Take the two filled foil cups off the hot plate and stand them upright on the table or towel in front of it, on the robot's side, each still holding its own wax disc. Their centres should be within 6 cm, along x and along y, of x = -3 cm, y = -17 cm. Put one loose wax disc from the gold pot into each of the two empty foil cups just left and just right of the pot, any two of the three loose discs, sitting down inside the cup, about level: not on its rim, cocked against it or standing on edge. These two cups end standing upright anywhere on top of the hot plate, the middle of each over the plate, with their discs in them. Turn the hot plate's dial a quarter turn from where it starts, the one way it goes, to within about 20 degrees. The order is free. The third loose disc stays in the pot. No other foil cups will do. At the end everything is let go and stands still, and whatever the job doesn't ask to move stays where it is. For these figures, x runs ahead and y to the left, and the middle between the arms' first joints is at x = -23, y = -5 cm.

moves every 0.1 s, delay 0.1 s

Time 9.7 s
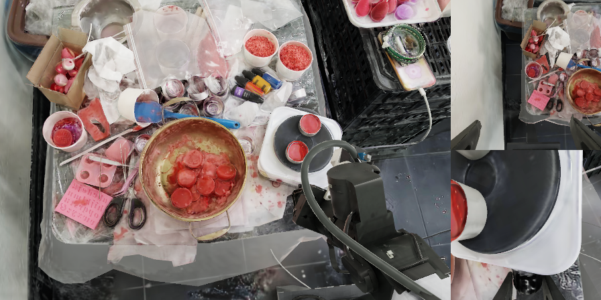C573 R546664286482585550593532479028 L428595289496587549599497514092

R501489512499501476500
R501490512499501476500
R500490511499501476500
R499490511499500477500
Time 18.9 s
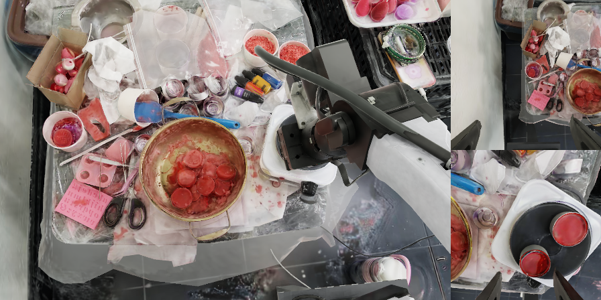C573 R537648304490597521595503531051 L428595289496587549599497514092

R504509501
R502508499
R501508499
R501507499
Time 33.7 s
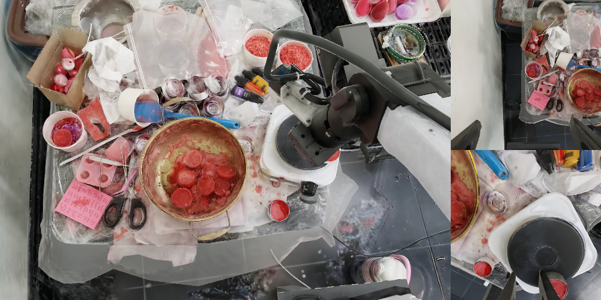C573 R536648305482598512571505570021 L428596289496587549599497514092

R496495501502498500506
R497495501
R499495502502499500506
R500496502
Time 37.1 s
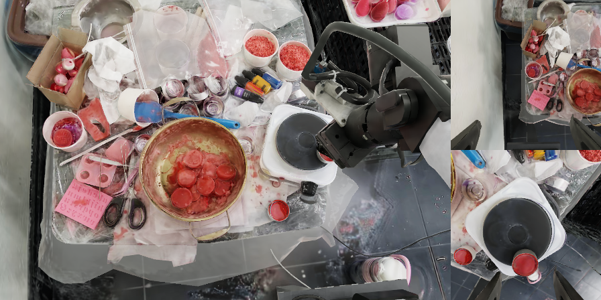C573 R547643306484597520571497570051 L428596289496587549599497514092

R500515489494501501500
R500514489494501502500
R500514490494501502500
R500514490494501502500
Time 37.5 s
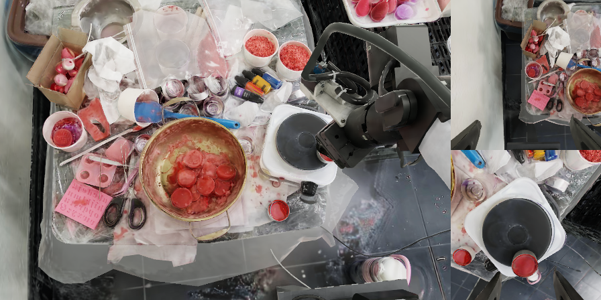C573 R547644306484597520571498570051 L428596289496587549599497514092

R500511492495500501500
R500506495
R500503497
R500502498
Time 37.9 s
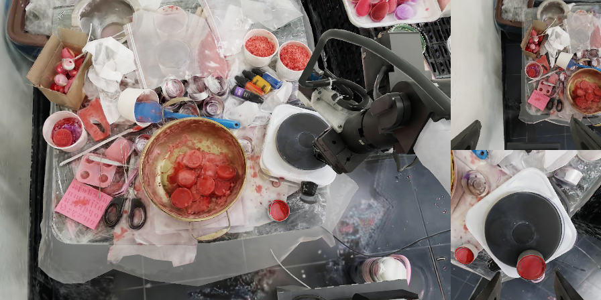C573 R546647304483597516571501570051 L428596289496587549599497514092

hold
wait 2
R503506500500502500500
R505510500499502500500
R505511500
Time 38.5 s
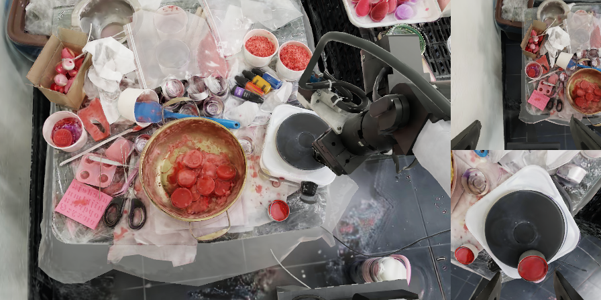C573 R546647303482597515571502570051 L428596289496587549599497514092

R504510501
R503509501
R502507501
R501507501
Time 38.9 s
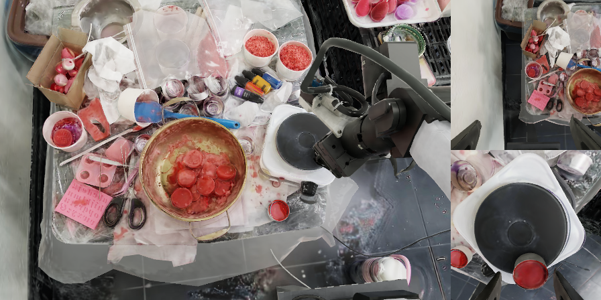C573 R548651303483597514572503569051 L428596289496587549599497514092

R501507502
R501507503
R501505502500501500495
R501502502500501500495
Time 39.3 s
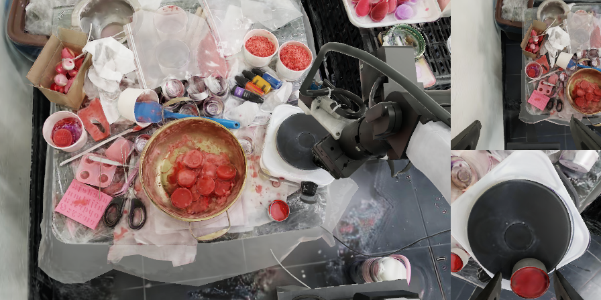C573 R548654303483597514572503569050 L428596289496587549599497514092

R501500501501501500492
R501499502501501500492
R500499502501500500492
R500499502501500500492
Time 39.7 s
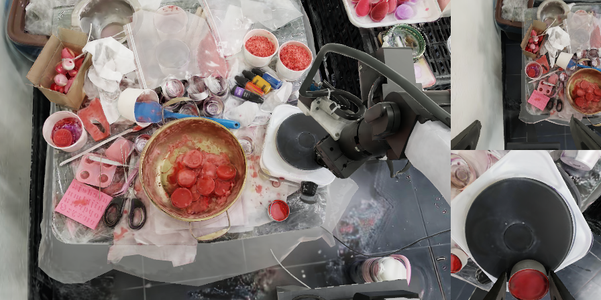C573 R548655303483598513572503569039 L428596289496587549599497514092

R500499502501500500492
R500499502501500500492
R500499501500500500495
R501499501500500500495
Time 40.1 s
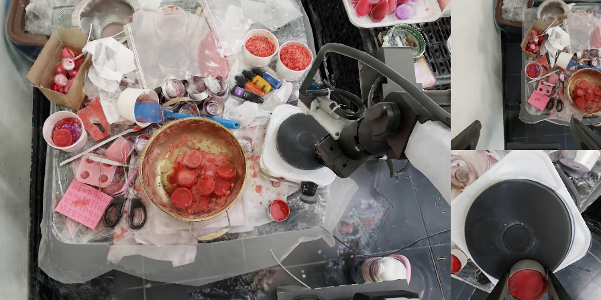C573 R548655303483597514572503569037 L428596289496587549599497514092

R500499501500500500506
hold
hold
hold
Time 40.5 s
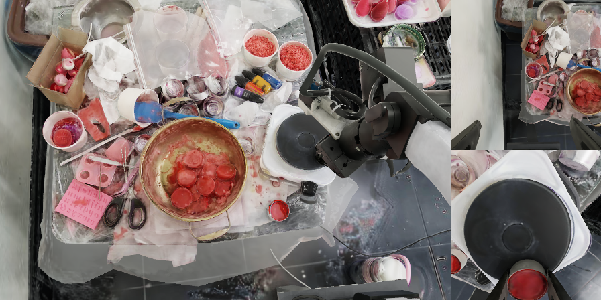C573 R548655303483597514573503569037 L428596289496587549599497514092

R500489505503500500500
R500478510506500500500
R499469509506500500500
R499461509506500500500
R489470498505498500500
R477481488504496500500
